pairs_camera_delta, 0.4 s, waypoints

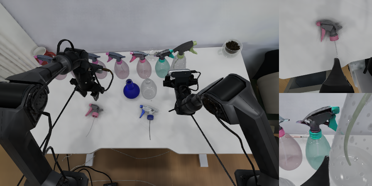R 177 -94 832, 2 -67 74, 100 -6 -8, 73. L -209 12 771, 0 59 81, 94 27 -20, 47. Camera 850, -10 -46 -88

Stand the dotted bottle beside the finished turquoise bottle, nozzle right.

R: position x=+60 y=-36 z=+85 rotation rx=+0.7 ry=+3.8 rz=+6.6 grip=-41 | L: position x=-8 y=+24 z=+43 rotation rx=-4.1 ry=-6.1 rz=-7.8 grip=-1
